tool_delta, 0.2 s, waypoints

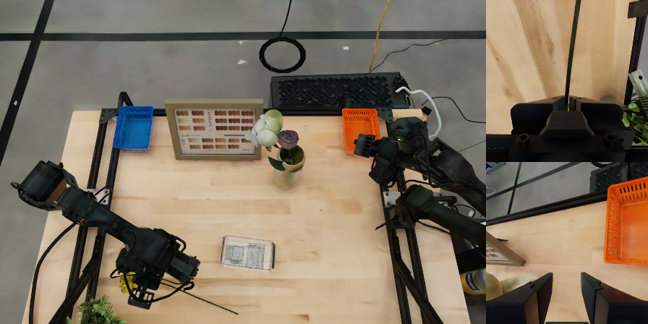R 313 865 437, -48 67 57, 85 53 9, 26. L -261 969 84, -30 91 -30, -16 -36 -92, 3. Camera 1047, -1 91 40, 100 1 0

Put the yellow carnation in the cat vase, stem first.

R500500500500500500501 L510495472496513486497
